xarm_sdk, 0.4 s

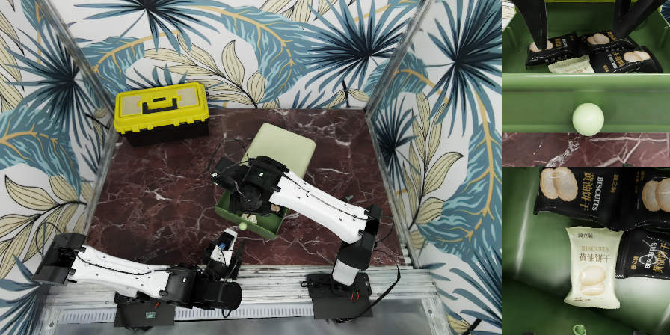R 182 -18 242, 18 8 -98, -9 -99 -9, 55. L 103 24 188, 84 -43 -35, -45 -89 0, 44. Camera -111 -10 962, 50 -2 -86, -3 -100 1
right.set_servo_cartesian([181.9, -18.4, 242.4, -174.6, -9.8, -6.1])
right.set_gripper_position(522)
left.set_servo_cartesian([102.9, 23.7, 187.6, -179.9, -69.7, -27.1])
left.set_gripper_position(420)

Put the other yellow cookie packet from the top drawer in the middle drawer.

right.set_servo_cartesian([196.5, -19.1, 230.6, -176.2, -12.8, -5.9])
right.set_gripper_position(528)
left.set_servo_cartesian([103.0, 23.8, 187.6, -180.0, -69.7, -27.0])
left.set_gripper_position(422)
